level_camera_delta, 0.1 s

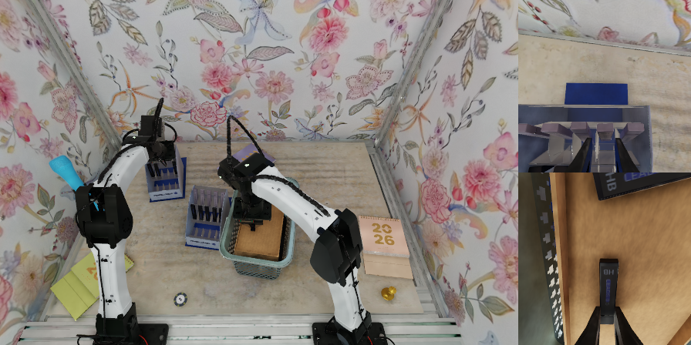R -24 718 389, -1 100 -1, 100 1 -4, 12. L -360 754 707, -9 79 61, 99 0 14, 21. Camera 884, -1 78 63, 100 1 0

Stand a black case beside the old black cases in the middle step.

R500498500500500500496 L500495506504500500501
